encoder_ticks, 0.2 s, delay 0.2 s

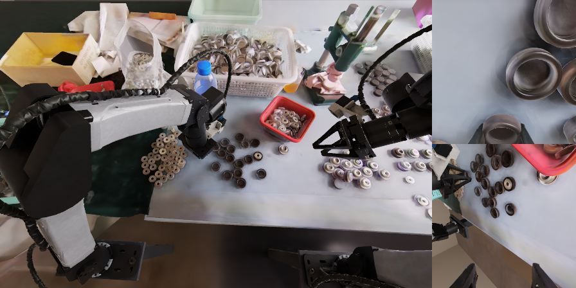R joints -11 93 71 -79 -44 -15, 264 -242 150, -1 71 -71, 0 -71 -71, 52. L joints -37 120 85 -56 0 2, 307 77 13, 0 0 -100, -64 -77 0, 29. Camera 55 2 550, 47 4 -88, 4 -100 -2
1925,3112,2861,1145,1553,1872,52,1623,3410,3016,1416,2047,2076,29

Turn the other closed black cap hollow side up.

1925,3112,2861,1145,1553,1872,52,1625,3409,3019,1406,2050,2081,41
